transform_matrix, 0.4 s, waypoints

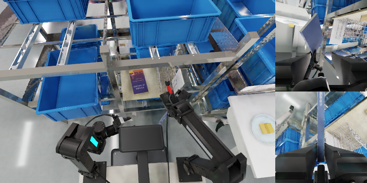R 303 -194 181, 37 -24 -90, 65 75 7, 11. L 238 44 116, 36 -92 -17, 91 38 -14, 46. Camera 71 20 979, 38 -2 -92, -5 -100 0
right matrix: -0.662 0.655 0.365 0.303 0.614 0.753 -0.238 -0.194 -0.431 0.067 -0.900 0.181; gripper: 0.011
left matrix: -0.192 0.913 0.360 0.238 0.103 0.384 -0.918 0.044 -0.976 -0.139 -0.168 0.116; gripper: 0.046

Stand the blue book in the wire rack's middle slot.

right matrix: -0.647 0.448 0.617 0.313 0.413 0.886 -0.210 -0.209 -0.641 0.118 -0.758 0.192; gripper: 0.000
left matrix: -0.196 0.912 0.360 0.238 0.104 0.384 -0.917 0.045 -0.975 -0.143 -0.171 0.115; gripper: 0.047
